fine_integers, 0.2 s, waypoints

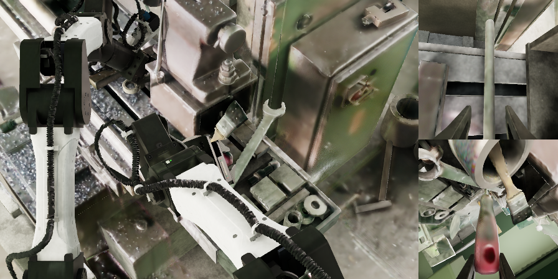R 324 123 151, 80 -9 -60, 48 69 54, 26. L 523 424 21, 54 -36 -76, -32 -92 21, 40. Camera -111 -102 891, 50 30 -81, 51 -86 0
32406,12288,15053,9212,20344,3471,2614,52290,42449,2051,26687,-3485,8904,3992

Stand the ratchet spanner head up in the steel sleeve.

32200,12520,15218,9167,20473,3644,32,52286,42462,2042,26697,-3483,8899,3920
